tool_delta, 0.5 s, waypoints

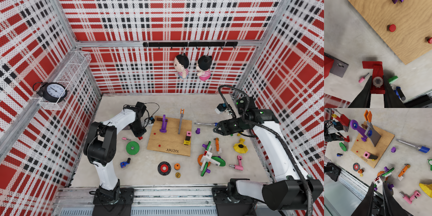R 279 634 383, -45 85 29, 86 32 39, 20. L -145 804 455, 2 100 5, 58 3 -82, 23. Camera 880, 0 77 64, 100 0 0

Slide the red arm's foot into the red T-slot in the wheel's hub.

R473444519507475520499 L522539475511525531477
